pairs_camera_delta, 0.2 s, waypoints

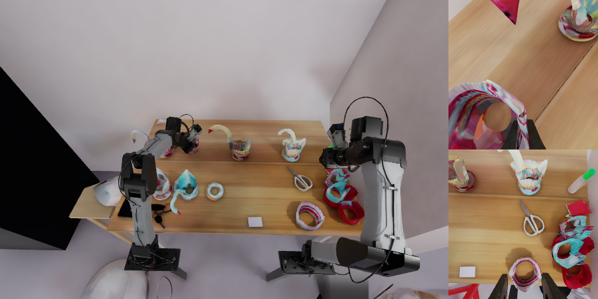R 376 39 678, -2 15 99, 100 -1 2, 36. L -160 -23 1001, 46 13 88, 63 64 -43, 11. Camera 881, 1 -63 -78

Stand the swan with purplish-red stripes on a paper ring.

R: position x=+0 y=+0 z=+0 rotation rx=-0.1 ry=+0.2 rz=-0.5 | L: position x=+47 y=+22 z=-31 rotation rx=-1.3 ry=-7.4 rz=-8.9 grip=-4
